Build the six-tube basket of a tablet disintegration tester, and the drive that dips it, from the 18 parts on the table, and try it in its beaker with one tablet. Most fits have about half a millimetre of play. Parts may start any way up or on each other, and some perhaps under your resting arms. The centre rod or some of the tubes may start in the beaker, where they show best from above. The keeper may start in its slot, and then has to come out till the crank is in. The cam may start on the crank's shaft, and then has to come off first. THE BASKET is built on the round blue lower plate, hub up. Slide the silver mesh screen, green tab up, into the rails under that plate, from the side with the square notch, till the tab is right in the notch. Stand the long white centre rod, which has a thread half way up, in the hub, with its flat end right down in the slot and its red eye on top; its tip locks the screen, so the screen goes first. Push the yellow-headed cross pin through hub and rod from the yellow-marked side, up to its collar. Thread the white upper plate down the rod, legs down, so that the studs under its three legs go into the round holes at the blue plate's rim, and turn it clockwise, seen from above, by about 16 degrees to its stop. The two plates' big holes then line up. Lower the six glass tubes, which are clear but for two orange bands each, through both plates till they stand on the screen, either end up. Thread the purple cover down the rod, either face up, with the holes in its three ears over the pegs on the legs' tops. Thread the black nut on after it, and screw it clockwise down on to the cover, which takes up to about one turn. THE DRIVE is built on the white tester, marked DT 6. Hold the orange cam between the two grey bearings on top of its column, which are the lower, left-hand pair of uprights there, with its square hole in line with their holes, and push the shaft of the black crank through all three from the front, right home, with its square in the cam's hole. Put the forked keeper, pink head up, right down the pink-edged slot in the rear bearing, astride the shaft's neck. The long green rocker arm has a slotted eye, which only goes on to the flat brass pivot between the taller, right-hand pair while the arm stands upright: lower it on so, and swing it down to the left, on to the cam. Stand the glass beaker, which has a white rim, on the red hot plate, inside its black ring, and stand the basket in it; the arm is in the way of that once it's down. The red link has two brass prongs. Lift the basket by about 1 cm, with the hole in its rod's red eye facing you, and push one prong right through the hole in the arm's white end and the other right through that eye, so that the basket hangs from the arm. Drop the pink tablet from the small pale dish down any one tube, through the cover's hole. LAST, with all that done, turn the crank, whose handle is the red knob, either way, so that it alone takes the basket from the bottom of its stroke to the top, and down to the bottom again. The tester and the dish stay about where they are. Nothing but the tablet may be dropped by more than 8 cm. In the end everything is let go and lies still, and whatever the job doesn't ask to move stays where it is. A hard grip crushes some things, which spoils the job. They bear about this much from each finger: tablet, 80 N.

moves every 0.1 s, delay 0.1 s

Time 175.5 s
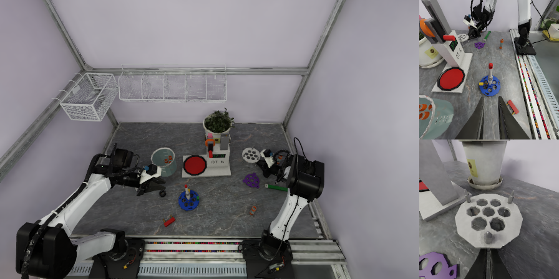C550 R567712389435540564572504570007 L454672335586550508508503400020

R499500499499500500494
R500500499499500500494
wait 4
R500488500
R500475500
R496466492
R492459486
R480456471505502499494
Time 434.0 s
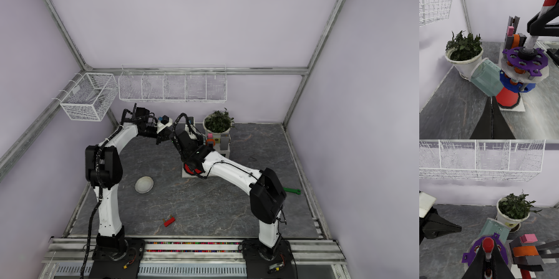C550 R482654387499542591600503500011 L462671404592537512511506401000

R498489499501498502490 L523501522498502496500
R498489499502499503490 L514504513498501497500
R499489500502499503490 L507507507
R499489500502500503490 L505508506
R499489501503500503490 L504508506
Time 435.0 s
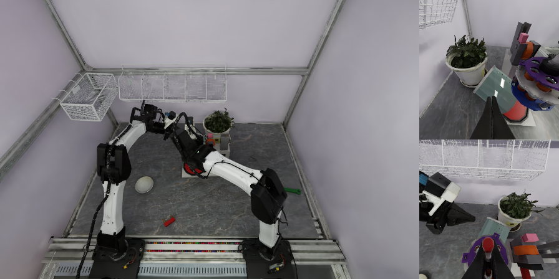C550 R481654386496543590600502503011 L468672409593534510510503401000

R500490501503501503490 L501497500
R500490501503501503490 L500500499
R500490501503501503490
R500490501503501503490
R500491501503501503490
R500490501503501503490
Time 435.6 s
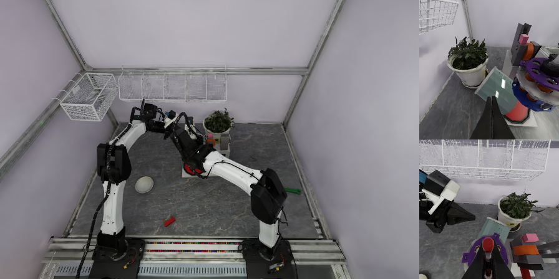C550 R481654386496543590600502503011 L468671410594534511510504401000

R500491501503501503490
R500491501503501503490
R500493501502501502490
R500494501
R500495501
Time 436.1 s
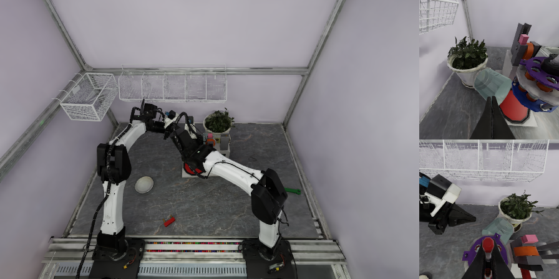C550 R481653386496542591600504503011 L468671410594534511510504401000

R500496501
R500496500
R499496500
R499497500
R499497500
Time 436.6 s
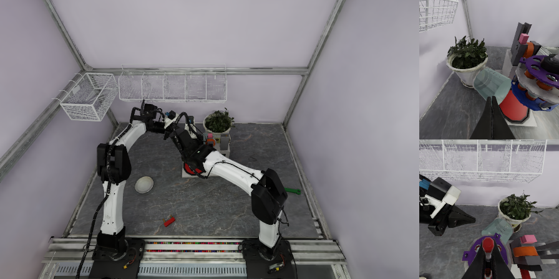C550 R481652387497541591600504502011 L468672410594534510510503401000

R499497500
R497496486
R496495473
R497496460
R497503450
R502514449496499496490
R507523451495501494490
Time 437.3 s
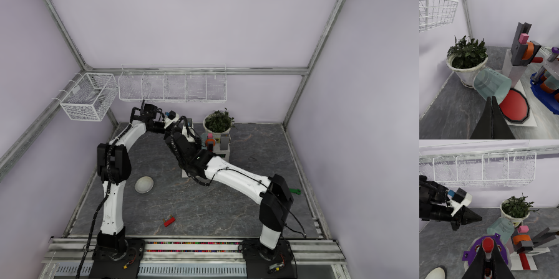C550 R479644373492537593599511504011 L468672410594534510510503401000

R512529454495501493490
R515530454496501492490
R522529457497498492490 L508496497498493504525
R529527460498495493490 L515494494497485507525
R538526470500491493490 L523490494497479511517
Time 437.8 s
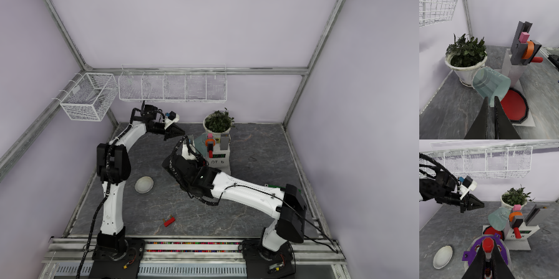C550 R483648355489539591599509508011 L469675406592537511514497401024

R542524478501488494490 L526481501501475512500
R538522484502483494490 L523482511502471513500
R532522487502479494490 L518492515499468513500
R523522490502479493490 L515502519497466514500
R514522490501480493490 L514508521496465514500
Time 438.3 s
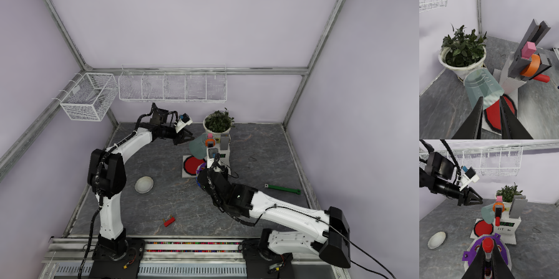C550 R505651348477534591597509521011 L481671401579553531538497408024

R499520492499483493490 L513511522497465514500
R490520495498487493490 L512510523497465514500
R485520497497490493490 L509507525499467513500
R486522498497492494490 L507508526499469512500
R488522498497494494490 L499514523498476509500
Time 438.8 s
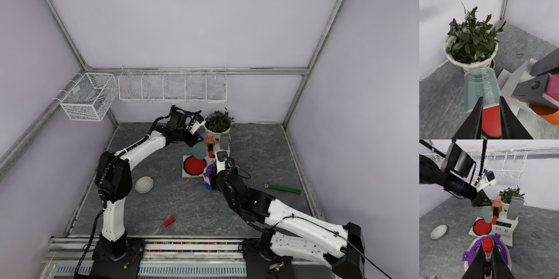C550 R507651346468533589595507531011 L491673402556566550565501424024

R489521499497495495490 L492518518498482507500
R491519499497496495490 L490514515499488504500
R494513499498497497490 L491507515501491503500
R497506500 L494506514502494502500
L495505513502495502500
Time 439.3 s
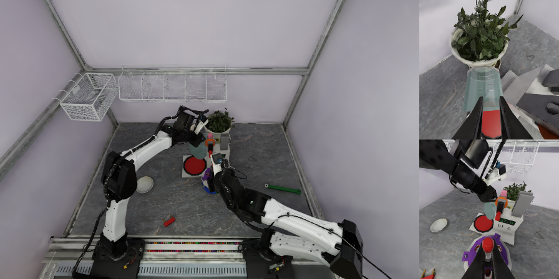C550 R505657346466537586593503536011 L491676403547570553573502432024

L497504511502496501500
L498501509502497500500
L499497507
L500495506
L501495504
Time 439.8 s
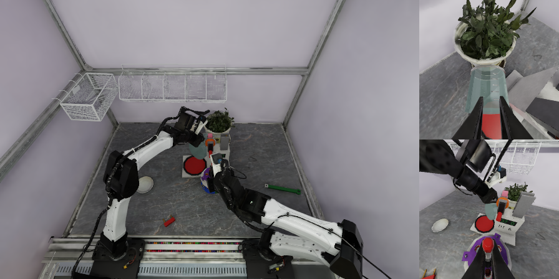C550 R504656346465536586593504536011 L490678406544571555575504434024

L501498502
hold
hold
hold
hold
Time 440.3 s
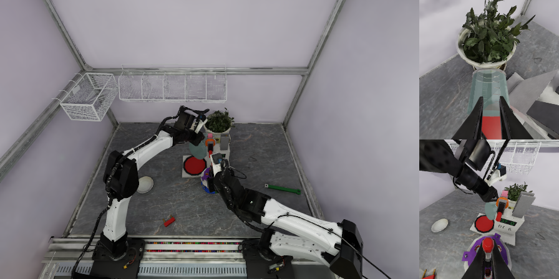C550 R504656346465536586593504536011 L490677407545570556576504435024

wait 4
L500504501
L499506503
L499508505
L499509506
L500506505
L500504503
L500504501
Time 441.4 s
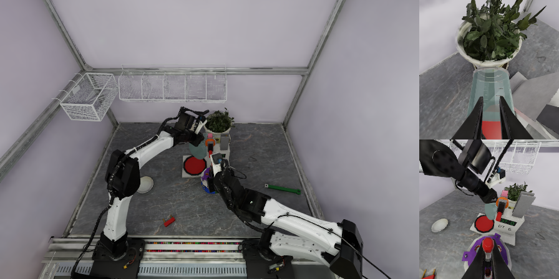C550 R504656346465536587593504536011 L489680408544571556576504435024

L500505500
L500509498
L499511497
L499509497
L499508497
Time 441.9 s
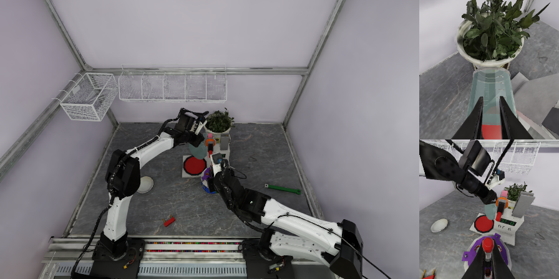C550 R505656346466536587593504536011 L489682409544570557576504436024

L499507497
L499507497
L499506497
L499506497
L499506497
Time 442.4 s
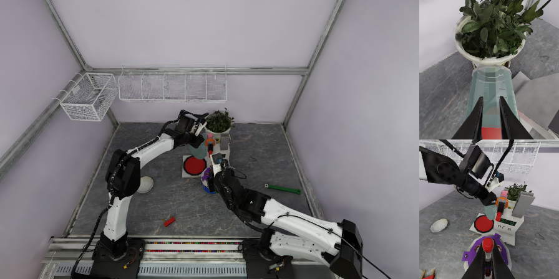C550 R505656346466536587593504536011 L489684408544570557576504436024

L499506497
L498507496
L498509495
L497508495
L496508494497501502500
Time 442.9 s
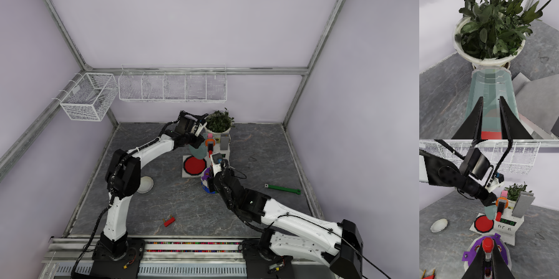C550 R505656346466536587593504536011 L490685409546568558576504435024

L496508494497501502500
L496508494497500502500
L495508494497500502500
L495508494497500503500
L495508494497500503500
L500500500500500500500
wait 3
L490525487490499507500
L481550474480499513500
L479548471481499512500
L478545468483500511500
L476544465484500510500
L474544464485500509500
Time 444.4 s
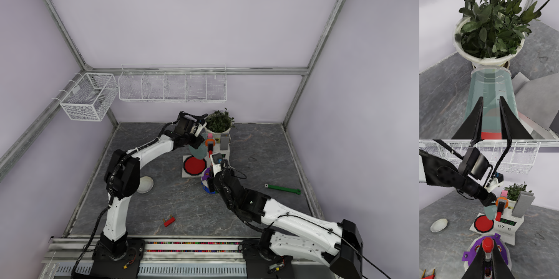C550 R505656346466536587593503536011 L489684407546568558576504435024

L475545464485500508500
L476544465486500508500
L477545467487500508500
L478545468487500507500
L478547468486500508500
